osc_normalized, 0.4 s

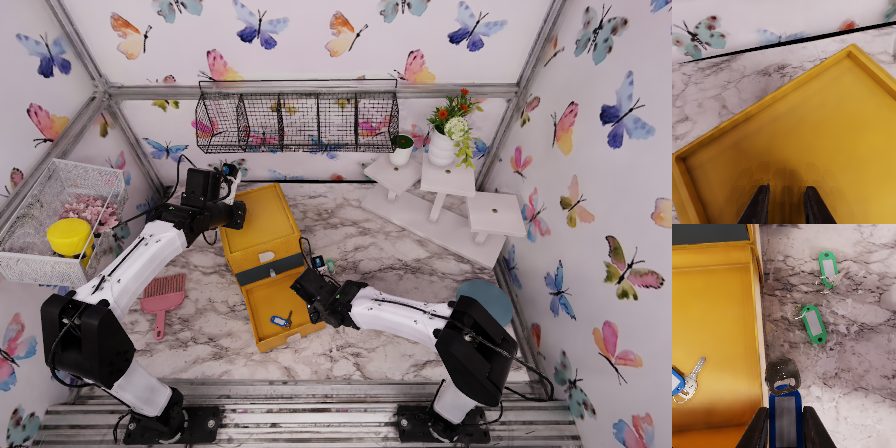R 262 -38 97, 52 12 -85, 28 -96 3, 21. L 451 188 237, 71 -17 -69, -24 -97 -1, 21. Camera -117 -62 893, 62 0 -78, 0 -100 0

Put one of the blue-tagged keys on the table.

[0.066, -0.269, -0.021, 0.008, -0.002, 0.218, 0.57, 0.000, 0.000, 0.000, 0.000, 0.000, 0.000, 0.54]
